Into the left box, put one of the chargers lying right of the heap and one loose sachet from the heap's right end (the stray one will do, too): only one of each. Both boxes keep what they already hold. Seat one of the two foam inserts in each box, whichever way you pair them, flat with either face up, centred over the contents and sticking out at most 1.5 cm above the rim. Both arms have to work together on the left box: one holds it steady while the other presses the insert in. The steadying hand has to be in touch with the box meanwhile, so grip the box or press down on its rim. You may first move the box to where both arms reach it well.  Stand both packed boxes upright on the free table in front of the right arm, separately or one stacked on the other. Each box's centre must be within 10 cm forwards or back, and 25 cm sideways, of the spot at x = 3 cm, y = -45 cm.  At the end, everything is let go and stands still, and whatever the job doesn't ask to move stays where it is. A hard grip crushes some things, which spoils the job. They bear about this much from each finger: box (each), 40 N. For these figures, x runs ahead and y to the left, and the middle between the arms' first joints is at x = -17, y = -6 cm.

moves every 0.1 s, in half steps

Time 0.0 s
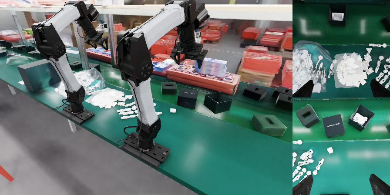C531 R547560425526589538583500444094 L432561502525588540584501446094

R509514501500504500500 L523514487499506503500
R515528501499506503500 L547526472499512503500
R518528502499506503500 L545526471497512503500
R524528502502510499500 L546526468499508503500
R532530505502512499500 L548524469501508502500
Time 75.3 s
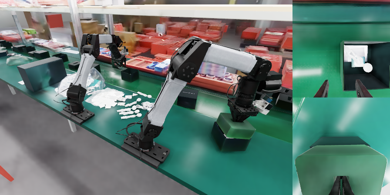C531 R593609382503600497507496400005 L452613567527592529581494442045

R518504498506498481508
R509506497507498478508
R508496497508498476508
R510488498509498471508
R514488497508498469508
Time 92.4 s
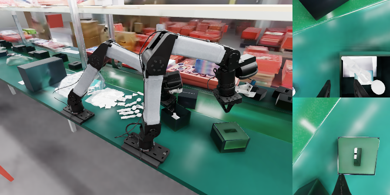C531 R583600392528596505510502401000 L531622427533591524560499420039

R471498566504512500500 L498444501499500492500
R471500566503512501500 L498430505498500488500
R471500562503512501500 L498420505497500486500
R470500564504510500500 L496416501496498482500
R470502564503512501500 L494418500493498481500
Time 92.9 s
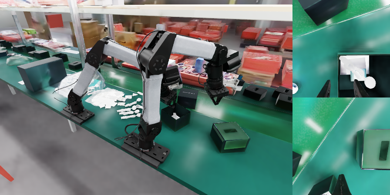C531 R578600407527596507508505400000 L531616427538589523560495420039

R473502561503512501500 L491432499491498482500
R475502565503512501500 L487442499484494478500
R475504567503512501500 L483450495478492474500
R480504563503510501500 L486454497476492475500
R483506570503510503500 L492452496472490470500
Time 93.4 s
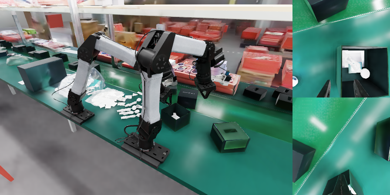C531 R570601421526596510507508401000 L527612426546587516561482423039

R486506573503512501500 L499450496471490466500
R488504571503512501500 L496454495472490470500
R484504572503510501500 L498452494471490468500
R484502574503512501500 L499450492468490465500
R487502569502510499500 L498454494471490468500
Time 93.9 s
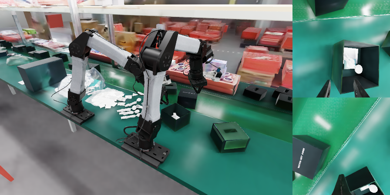C531 R565602437524596512505512401000 L523612425556583506562463431039

R484504572501510502500 L500452494471490466500
R482508573501510502500 L502450493470490464500
R484506568501510502500 L500452494471490466500
R481508569499510503500 L500450494471490466500
R479508571499510503500 L502446493468490465500
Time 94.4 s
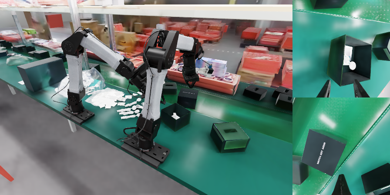C531 R560602452523596516503515401000 L519612424567574497559444442039

R481508564498510501500 L500448494471492466500
R477514566499510503500 L500448496470490464500
R477516566497510503500 L502446495469490462500
R482514562496510501500 L502448495471492466500
R479520565496508501500 L502446495470492464500
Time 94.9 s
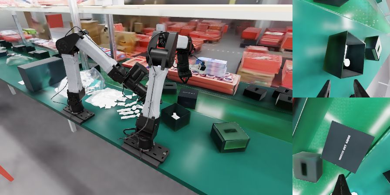C531 R555603468522596518501518402000 L516612423576564491554429455039

R475524565496508501500 L500442496469490462500
R479524559496508501500 L498444494472492464500
R478530563496508501500 L500444494470490464500
R478532563497508503500 L502442493468490460500
R481532558496508501500 L502444493472492464500
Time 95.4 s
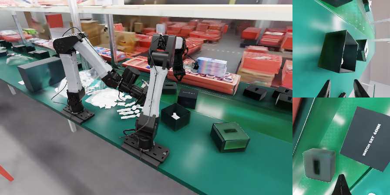C531 R550606482521596521499521402000 L512611423585551487546416472039

R477538560496508501500 L499448492469492462500
R476542562496508501500 L501446491468492460500
R480542556496506501500 L499452492471494462500
R479546554496506501500 L503472490472494465500
R481546547494506502500 L507488489476494468500
